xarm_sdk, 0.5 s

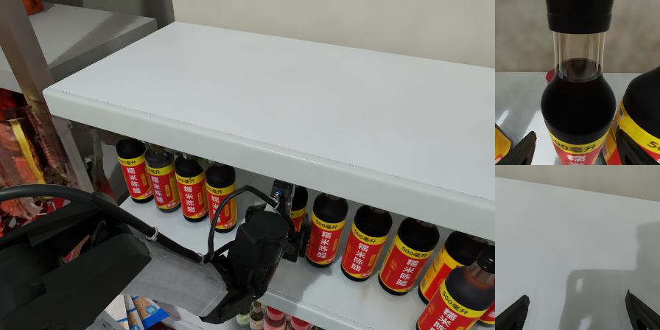R 274 -275 419, 85 -1 -52, 0 -100 2, 92. L 324 37 137, 95 -23 -22, -23 -97 0, 75. Camera -132 39 638, 76 12 -64, 16 -99 0
right.set_servo_cartesian([273.7, -275.2, 419.4, 178.3, -58.5, 1.5])
right.set_gripper_position(850)
left.set_servo_cartesian([324.3, 37.4, 137.2, -178.8, -77.4, -14.7])
left.set_gripper_position(699)

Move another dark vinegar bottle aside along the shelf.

right.set_servo_cartesian([273.8, -275.2, 419.6, 178.2, -58.6, 1.6])
left.set_servo_cartesian([351.2, 28.2, 129.2, -177.3, -77.2, -17.0])
left.set_gripper_position(686)
